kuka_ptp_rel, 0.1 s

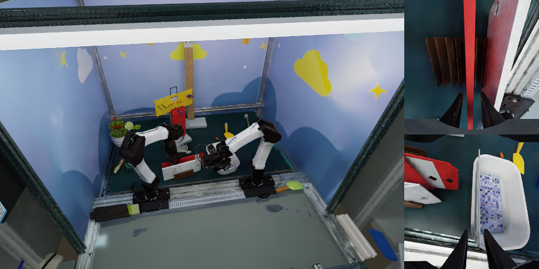R joints 90 82 48 -57 39 70, 103 -89 90, 63 -2 -78, 25 -94 23, 29. L joints -41 74 52 -65 3 37, 156 156 99, 3 -9 -100, -98 -21 -1, 32. Camera -795 143 1051, 77 -12 -62, -15 -99 0

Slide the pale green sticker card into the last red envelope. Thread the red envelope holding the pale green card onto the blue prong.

R: PTP_REL {A1 -0.02, A2 0.03, A3 -0.05, A4 -0.02, A5 0.00, A6 -0.03}
R: GRIP(28.2)
L: PTP_REL {A1 0.10, A2 0.03, A3 -0.02, A4 0.07, A5 0.01, A6 0.10}
L: GRIP(32.3)
